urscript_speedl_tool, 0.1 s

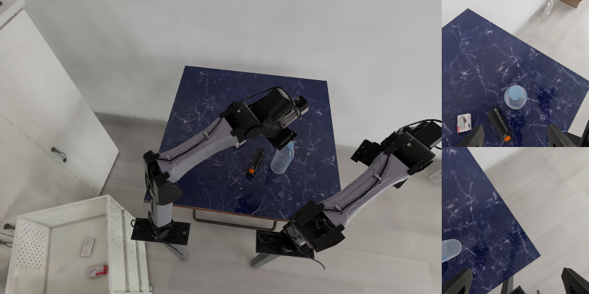R 475 636 325, 32 88 35, 74 -1 -67, 92. L 214 615 430, 63 69 36, 50 0 -87, 64. Camera 947, 2 86 51, 100 -2 0

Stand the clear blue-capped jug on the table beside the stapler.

speedl(in_tool([0.000, 0.000, 0.000, 0.00, 0.00, 0.00]), a=5) # right
rq_move(0) # right
speedl(in_tool([-0.005, -0.001, 0.006, 0.03, 0.02, 0.02]), a=5) # left
rq_move(75) # left
